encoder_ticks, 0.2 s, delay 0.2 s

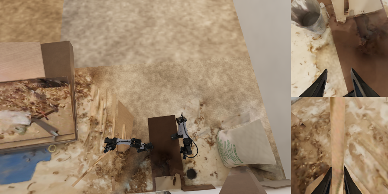R joints -116 102 78 -45 -29 -50, -105 -627 132, 30 -51 -80, -87 -49 -1, 25. L joints -9 57 52 -58 11 19, 227 164 167, 42 -25 -87, -51 -86 1, 52. Camera 186 -283 2440, -31 11 -94, 33 94 0
723,3204,2940,1531,1713,1480,25,1947,2697,2641,1386,2173,2265,52

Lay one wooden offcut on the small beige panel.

723,3175,2949,1543,1661,1504,0,1947,2697,2641,1386,2173,2265,53
